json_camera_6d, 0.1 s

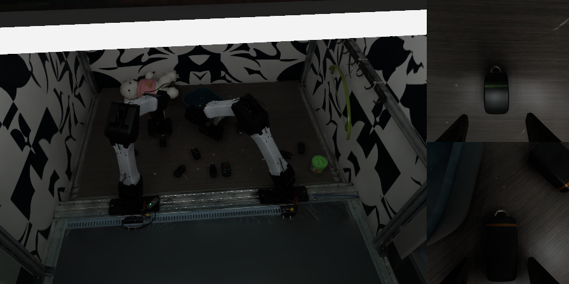R 12 -37 1516, 30 27 91, 82 42 -39, 62. L -237 -31 1458, -1 54 84, 100 -7 6, 63. Camera 1138, 0 -66 -75
{"right": {"position": [0.012, -0.037, 1.516], "rotation": [0.489, -0.866, 0.100, 0.820, 0.418, -0.391], "gripper": 0.062}, "left": {"position": [-0.237, -0.031, 1.458], "rotation": [-0.094, -0.841, 0.533, 0.995, -0.073, 0.061], "gripper": 0.063}}

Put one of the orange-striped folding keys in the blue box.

{"right": {"position": [0.016, -0.036, 1.519], "rotation": [0.491, -0.865, 0.102, 0.815, 0.415, -0.404], "gripper": 0.061}, "left": {"position": [-0.237, -0.030, 1.458], "rotation": [-0.094, -0.841, 0.533, 0.996, -0.073, 0.060], "gripper": 0.063}}
